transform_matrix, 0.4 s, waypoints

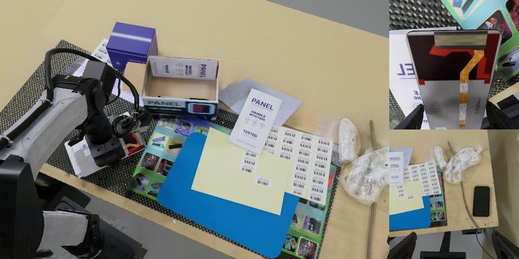R 273 -271 307, 47 1 -88, 2 -100 0, 92. L 197 303 55, -5 -3 -100, -55 -83 5, 72. Camera 69 -6 780, 35 20 -92, 50 -87 0
right matrix: 0.880 0.016 0.475 0.273 0.014 -1.000 0.007 -0.271 0.475 0.000 -0.880 0.307; gripper: 0.092
left matrix: 0.833 -0.551 -0.046 0.197 -0.552 -0.833 -0.028 0.303 -0.022 0.049 -0.999 0.055; gripper: 0.072

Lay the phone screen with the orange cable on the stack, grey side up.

right matrix: 0.880 0.015 0.475 0.274 0.013 -1.000 0.008 -0.271 0.475 0.000 -0.880 0.307
left matrix: 0.822 -0.569 -0.003 0.209 -0.569 -0.822 0.005 0.326 -0.005 -0.002 -1.000 0.053; gripper: 0.060
